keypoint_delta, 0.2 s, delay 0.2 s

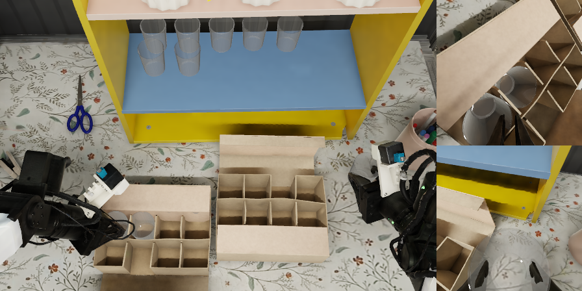R 281 752 323, -28 51 81, 95 2 32, 45. L -192 787 225, 58 81 11, 65 -37 -66, 10. Camera 869, 0 89 46, 100 0 0

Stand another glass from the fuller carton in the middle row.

R449395547585494540579492491 L499510502497501503503497498
